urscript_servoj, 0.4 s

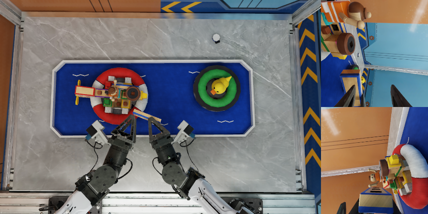R joints 56 102 35 59 31 100, 320 14 146, 90 42 -11, -14 5 -99, 31. L joints -46 79 26 45 -24 -95, 323 75 188, 93 -36 -12, 12 -1 99, 54. Camera 301 -10 860, 10 -1 -100, 1 -100 1
servoj([0.9726, 1.7811, 0.6164, 1.0237, 0.5342, 1.7504]) # right
rq_move(171) # right
servoj([-0.7974, 1.3748, 0.4509, 0.7905, -0.4162, -1.6542]) # left
rq_move(107) # left

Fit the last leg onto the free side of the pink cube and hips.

servoj([0.9220, 1.7264, 0.5005, 1.1197, 0.4455, 1.7095]) # right
rq_move(255) # right
servoj([-0.6893, 1.1908, 0.7306, 0.0659, -0.2930, -1.6825]) # left
rq_move(98) # left
